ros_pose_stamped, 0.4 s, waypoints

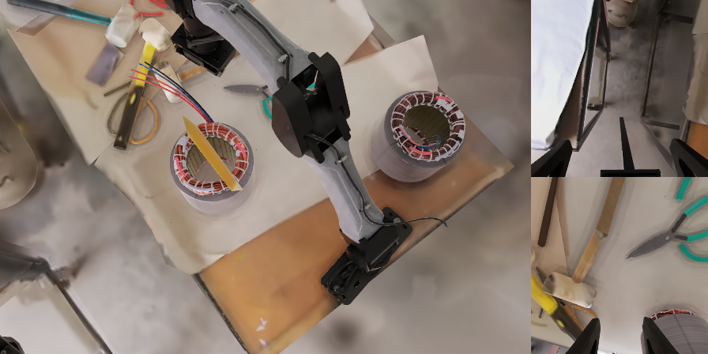R 446 -276 124, 2 -1 -100, -99 -17 -2, 41. L 272 274 293, 44 -3 -90, 0 -100 3, 92. Camera 63 -15 940, 19 -20 -96, -73 -68 0
right_pose: {position: {x: 0.4465, y: -0.2757, z: 0.1237}, orientation: {x: -0.764, y: 0.645, z: -0.011, w: 0.003}}
right_gripper: {position: 0.0406}
left_pose: {position: {x: 0.2725, y: 0.2742, z: 0.2932}, orientation: {x: 0.975, y: 0.003, z: 0.224, w: 0.014}}
left_gripper: {position: 0.0920}

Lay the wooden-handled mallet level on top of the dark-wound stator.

right_pose: {position: {x: 0.5038, y: -0.2944, z: 0.0335}, orientation: {x: -0.552, y: 0.834, z: -0.015, w: 0.020}}
right_gripper: {position: 0.0401}
left_pose: {position: {x: 0.2724, y: 0.2741, z: 0.2933}, orientation: {x: 0.975, y: 0.003, z: 0.224, w: 0.014}}
